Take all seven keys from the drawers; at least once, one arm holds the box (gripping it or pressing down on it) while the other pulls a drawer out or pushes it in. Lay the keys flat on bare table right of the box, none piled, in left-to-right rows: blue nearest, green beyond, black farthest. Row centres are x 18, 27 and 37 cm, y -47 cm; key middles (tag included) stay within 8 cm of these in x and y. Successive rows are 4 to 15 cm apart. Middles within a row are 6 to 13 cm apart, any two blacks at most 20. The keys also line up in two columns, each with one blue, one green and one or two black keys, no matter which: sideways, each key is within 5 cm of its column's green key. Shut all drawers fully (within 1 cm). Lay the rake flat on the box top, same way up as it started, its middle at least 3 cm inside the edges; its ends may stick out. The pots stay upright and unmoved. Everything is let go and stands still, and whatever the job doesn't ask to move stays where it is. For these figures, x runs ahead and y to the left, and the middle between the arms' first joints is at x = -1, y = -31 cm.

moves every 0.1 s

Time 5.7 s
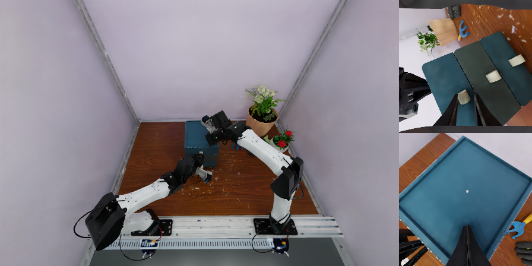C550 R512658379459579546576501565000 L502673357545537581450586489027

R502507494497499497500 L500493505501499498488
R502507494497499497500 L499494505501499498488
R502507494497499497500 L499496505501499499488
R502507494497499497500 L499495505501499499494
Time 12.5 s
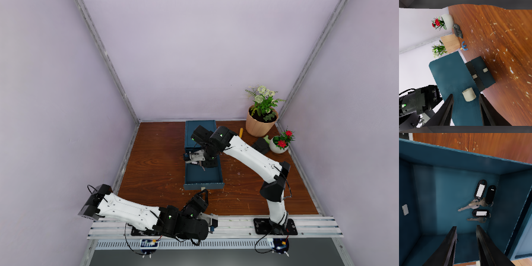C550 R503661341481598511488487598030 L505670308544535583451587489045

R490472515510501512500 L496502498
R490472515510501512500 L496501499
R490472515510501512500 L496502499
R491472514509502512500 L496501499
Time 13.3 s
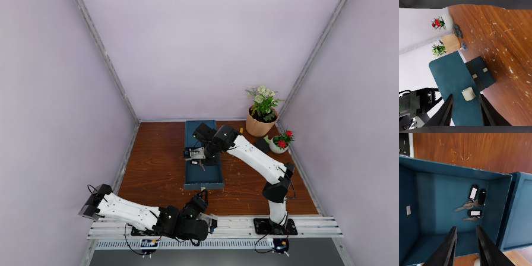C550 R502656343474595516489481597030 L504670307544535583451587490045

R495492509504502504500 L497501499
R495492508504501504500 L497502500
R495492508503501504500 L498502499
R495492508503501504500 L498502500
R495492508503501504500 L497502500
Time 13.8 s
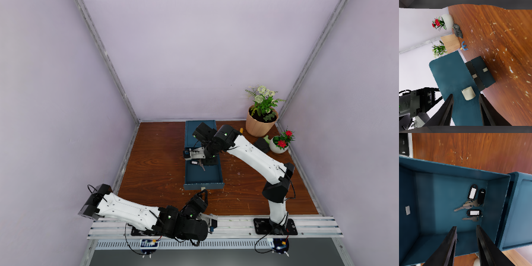C550 R502656343474595516489480597030 L504670307544535583451587490045

R495493507503501504500 L498502500
R495494507503501504500 L498502500
R496495507503501504500 L498502499
R496495506503501503500 L497502500
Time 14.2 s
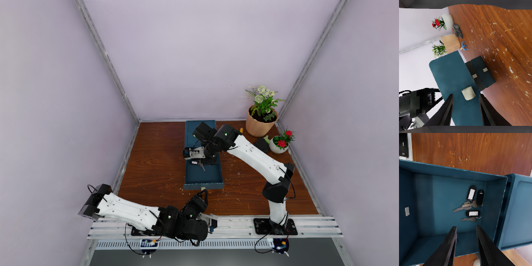C550 R501655343473595517489479597030 L504670307544535583451587490045

R497496506502501503500 L498502500
R498496505502501502500 L498502500
R498496505502501502500 L498502500
R498496505502501502500 L498502499
R498496505502501502500 L498502499
R498496505502501502500 L498502500
R498496505502501502500 L497502500
R498497504 L498502500
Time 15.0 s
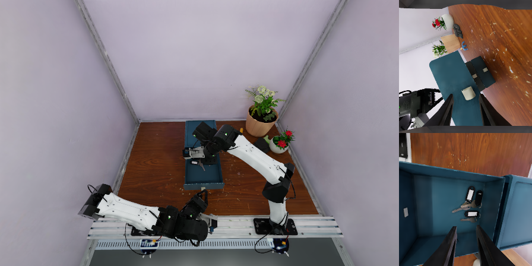C550 R501655344472594518489478597030 L504670307544535583452587490045

R499497504 L498502500
R500498502 L498502500
R500498501 L498502500
L498502500
L498502500
R501503503495523504500 L498502500
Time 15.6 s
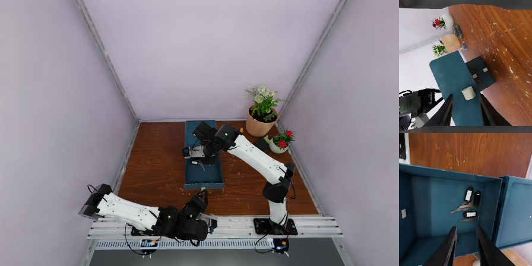C550 R500654345471594519491478597030 L504670307544535583452587490045

R501508505490546508500 L498502500
R502515504488559510500 L498502500
R502521501487562510500 L498503500
R501523499488562510500 L498503500
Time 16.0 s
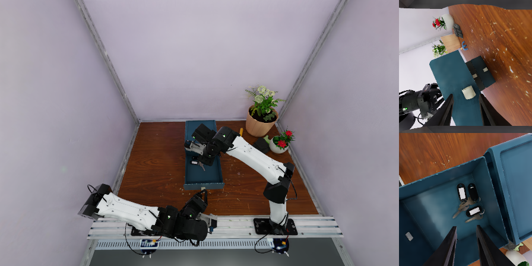C550 R503659347476594523541488590030 L504670307544535583452587490045

R498521497489561511500 L499503500
R497521497492556511500 L499502500
R497523497493551511500 L499502500
R500526495495536506500 L499502500
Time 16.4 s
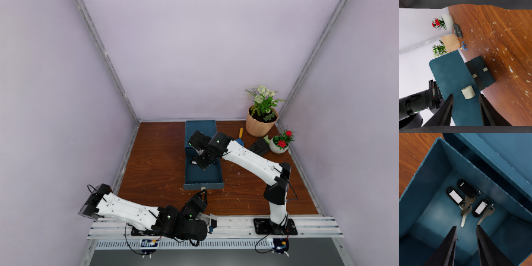C550 R504666346482595526581499559030 L504670307544535583451587490045

R503526492497522502500 L499502500
R503516494499512500500 L500502500
R501507495500506500500 L500502500
R499501498501504501500
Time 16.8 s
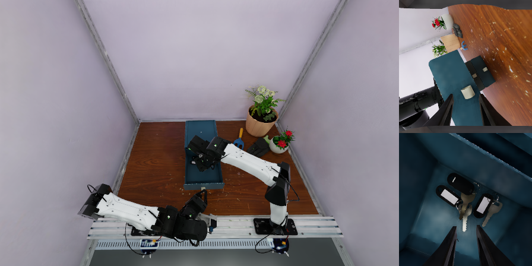C550 R505671344484595526588502547030 L503670307544535583451587490045

R500501497
R500501497
R501502496
R501502496
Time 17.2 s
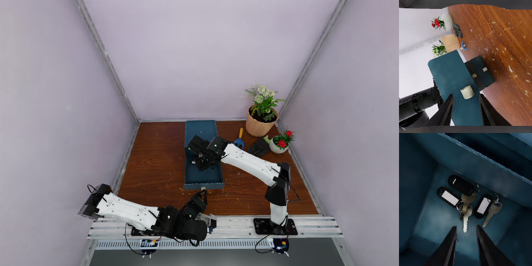C550 R505671345484595526589502546030 L503671307544535583451587490045

R501502496
R502502496
R502502496
R502502496
R502502496
R502503496
R502503496
R501503496
R501503497
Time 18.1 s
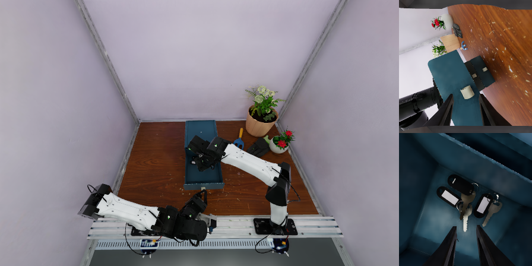C550 R505671344484595527589502546030 L503671307544535583451587490045

R501503497
R501503497
R501503497
R501503497
R501502497
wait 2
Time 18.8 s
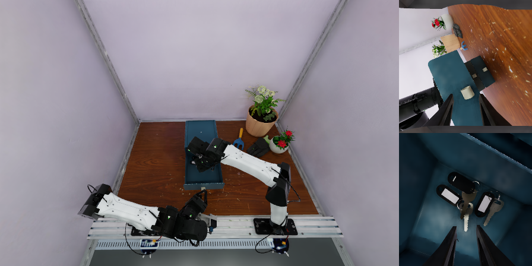C550 R505671344485595527589501546030 L503671307544535583451587490045

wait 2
R501506498500500499495
R501511495500499499495
R500513495
R498511497
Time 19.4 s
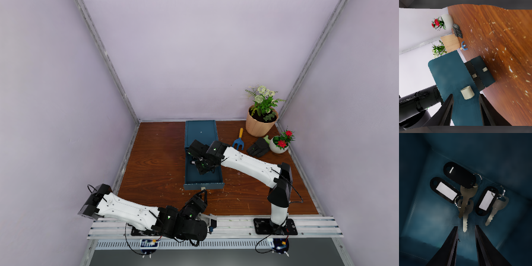C550 R506675342487596526589500546025 L503671307544535583451587490045

R497508500
R497508501
R498507500
R498506500
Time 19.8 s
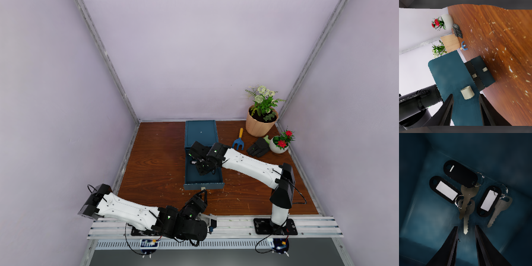C550 R506676342485595528589501546025 L503671307544535583451587490045

R498506500
R498506500
R498505500
R498504499
R499504499500500499495
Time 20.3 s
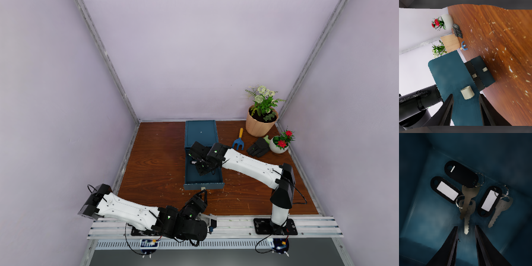C550 R506676342484595528589501546024 L503671307544535583451587490045

R499504499500500499495
R499504500499500499494
R500504500499500499494
R500504500499500499494
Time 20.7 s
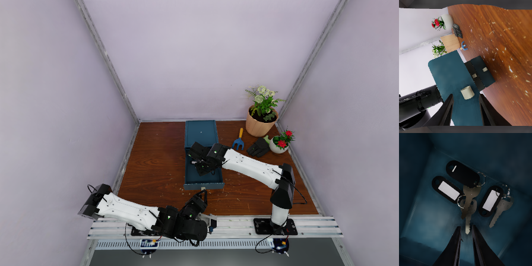C550 R505676341484595528589501546016 L503671307544535583451587490045

R500504500499500499494
R500504500499500499494
R500504500499500499495
R500504500499500499495
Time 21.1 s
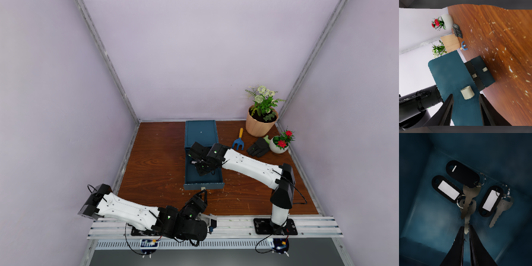C550 R505676341484595528589501546007 L503671307544535583451587490045

R500503501499500499495
R500503500499500499495
R500503500499500499495
R500503500499500499507
R500502495
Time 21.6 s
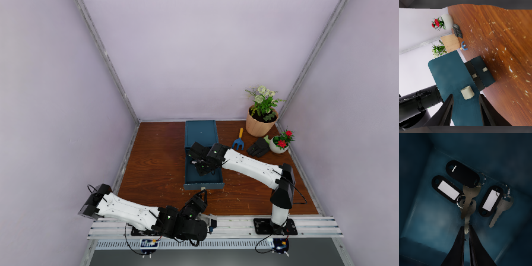C550 R505676341484595528589501546006 L503671307544535583451587490045

R500501490
R501499485
R502498482
R503492485
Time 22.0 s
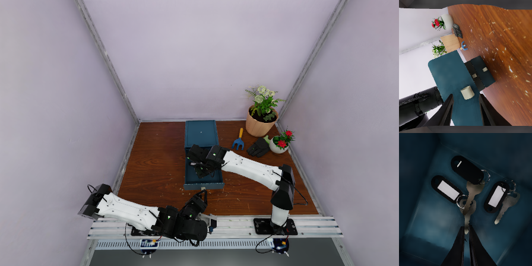C550 R504676339484594529589501546007 L503671307544535583451587490045

R504486490
R505478493
R503471494
R502477495
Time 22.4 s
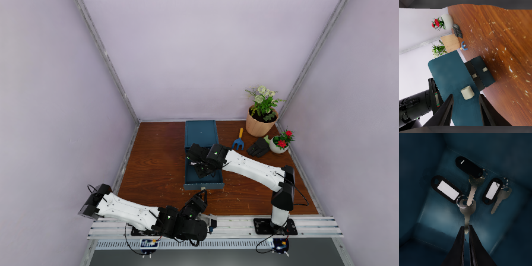C550 R504670337484594529589501546007 L503671307544535583451587490045

R503489495
R504499496
R502500497
R501499498
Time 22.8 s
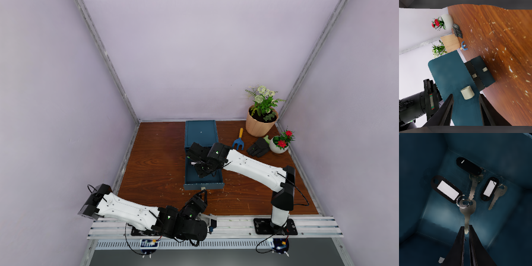C550 R505668336485595528589501546007 L503671307544535583451587490045

R500499498
R500499498
R499499499
R499499499
R499498499
R499498499
R499498499
R499498499
R499498499
R499499499
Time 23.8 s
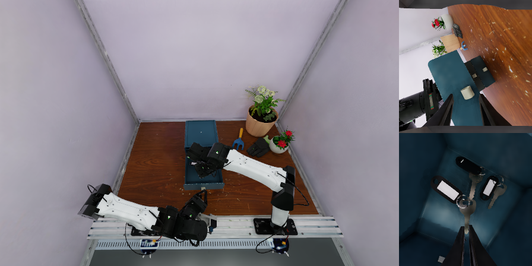C550 R506668336485595528589500546007 L503671307544535583451587490045

hold
R499491504503498504500
R500482509506497508500
R510467515510495512500
R520452519515493516500
R534445525516498519500
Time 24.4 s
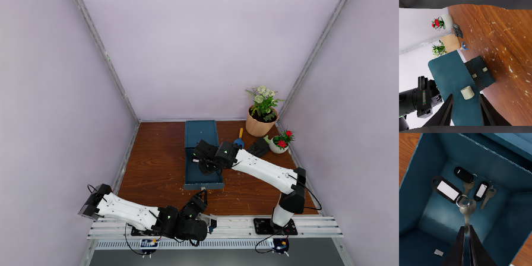C550 R508664338479592532587503549007 L503671307544535583451587490045

R541447527516502521500
R543463528511509520500
R543478528508513520500
R543495529504517519500
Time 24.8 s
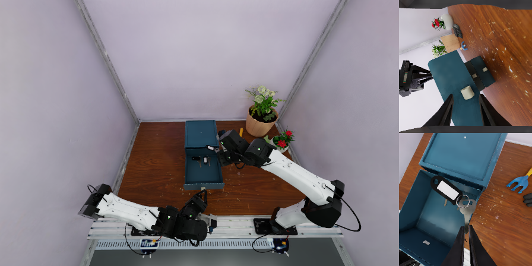C550 R528652346467582547591515538007 L503671307544535583451587490045

R545505529502520519500
R543513529501520517500
R539518529501519515500
R535531529499518511500
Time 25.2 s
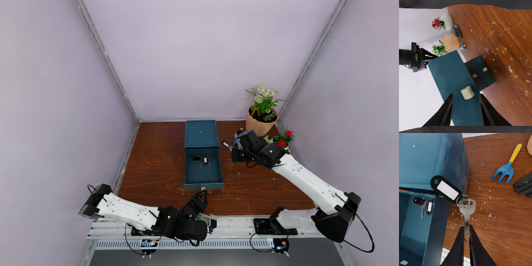C550 R546662353471581551596525514007 L503671307544535583451587490045

R534541530498517508500
R531550529496512502500
R528556530495507498500
R513562529494488490500
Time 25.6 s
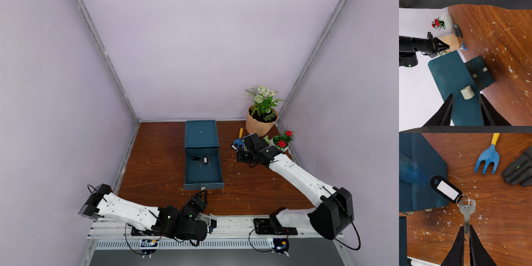C550 R558681359481586547597523497007 L503671307544535583451587490045

R503568526493471483500
R487559523496459483500
R478549520498453485500
R474534518502457490500
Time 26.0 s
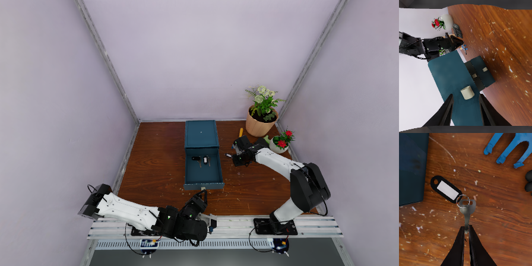C550 R557703364486595529596506527007 L503671307544535583451587490045

R471523519504461493500
R475516515505472497500
R481517510503481499500
R489514506502489501500
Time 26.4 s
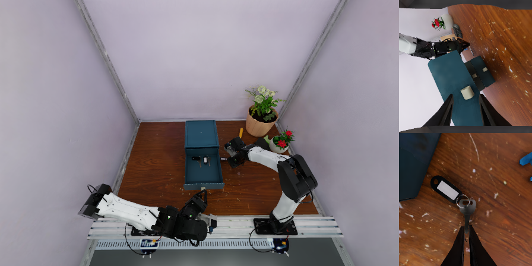C550 R551710367484596525586501550007 L503671307544535583451587490045

R492511505502493502500
R494510503501495502500
R495511501501496502500
R496510500500497501500
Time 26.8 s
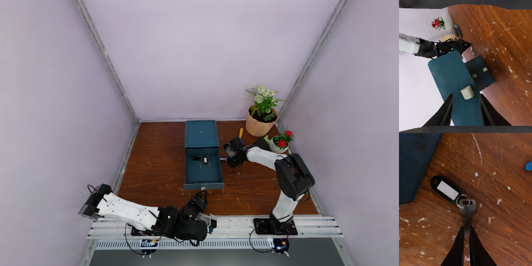C550 R551712369484595526585501552007 L503671307544535583451587490045

R496508499500497501500
R496505499500497502500
R496504499500497502500
R497504499500497501500
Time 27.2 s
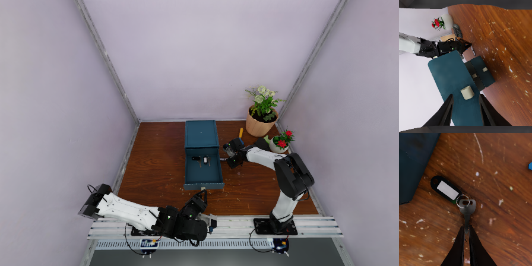C550 R551713369483595526585501552007 L503671307544535583451587490045

R497504498499497501500
R497504498499497501500
R497504498499497501500
R497504498499497501500
R497504499500497501500
R497504499
